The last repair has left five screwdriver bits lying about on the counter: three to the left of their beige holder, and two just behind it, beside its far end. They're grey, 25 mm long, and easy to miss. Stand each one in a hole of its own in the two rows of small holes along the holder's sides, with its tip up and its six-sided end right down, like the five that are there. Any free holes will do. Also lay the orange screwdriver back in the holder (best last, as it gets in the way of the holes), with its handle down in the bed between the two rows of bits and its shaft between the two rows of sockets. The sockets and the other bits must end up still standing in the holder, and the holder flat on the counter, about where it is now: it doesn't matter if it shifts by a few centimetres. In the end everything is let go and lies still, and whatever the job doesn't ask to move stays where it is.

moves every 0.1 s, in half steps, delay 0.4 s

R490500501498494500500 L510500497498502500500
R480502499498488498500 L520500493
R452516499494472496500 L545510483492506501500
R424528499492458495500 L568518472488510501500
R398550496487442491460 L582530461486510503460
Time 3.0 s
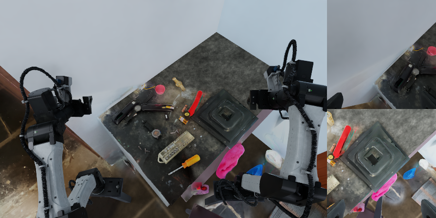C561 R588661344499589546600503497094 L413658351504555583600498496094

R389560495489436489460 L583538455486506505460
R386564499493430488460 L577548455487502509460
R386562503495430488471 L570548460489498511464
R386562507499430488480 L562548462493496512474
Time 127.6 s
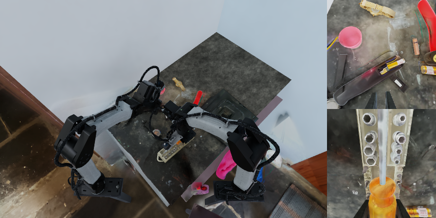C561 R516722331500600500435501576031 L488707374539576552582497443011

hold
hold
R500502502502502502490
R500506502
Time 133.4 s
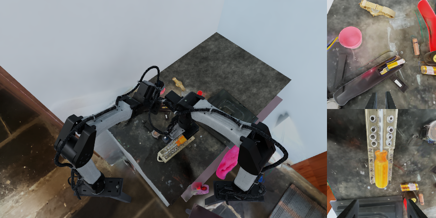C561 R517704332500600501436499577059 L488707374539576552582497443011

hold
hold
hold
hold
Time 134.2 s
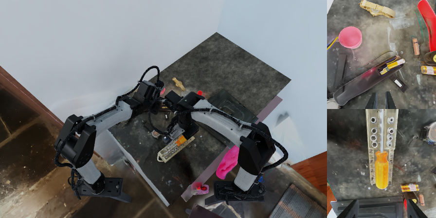C561 R517704332500600500437499577059 L488707374539576552582497443011

hold
hold
hold
hold
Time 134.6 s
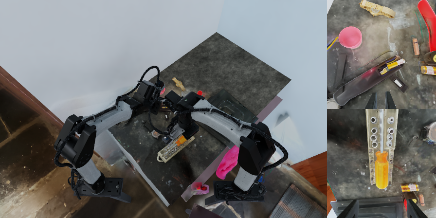C561 R517704332500600500437499577059 L488707374539576552582497443011

hold
hold
hold
hold
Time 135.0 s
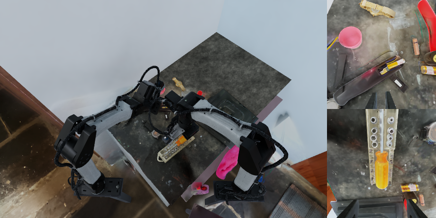C561 R517704332500600500437499577059 L488707374539576552582497443011

done
